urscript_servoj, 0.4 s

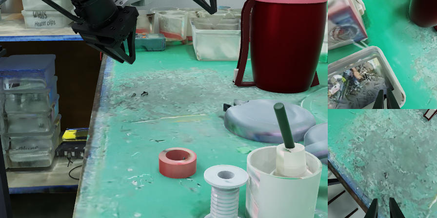R joints 38 114 81 -22 -7 -10, 379 20 84, 36 44 -82, 77 -64 -1, 17. L joints 7 139 135 -60 19 33, 574 323 126, 44 -27 -85, -51 -86 1, 6. Camera 420 -713 256, 3 94 -35, 100 -4 -1
servoj([0.6695, 1.9866, 1.4162, -0.3913, -0.1146, -0.1696]) # right
rq_move(207) # right
servoj([0.1144, 2.4331, 2.3647, -1.0402, 0.3399, 0.5688]) # left
rq_move(239) # left

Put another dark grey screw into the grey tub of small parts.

servoj([0.7083, 2.0953, 1.3986, -0.2151, -0.0509, -0.0848]) # right
rq_move(206) # right
servoj([0.1573, 2.5424, 2.5637, -1.0796, 0.3076, 0.4859]) # left
rq_move(246) # left
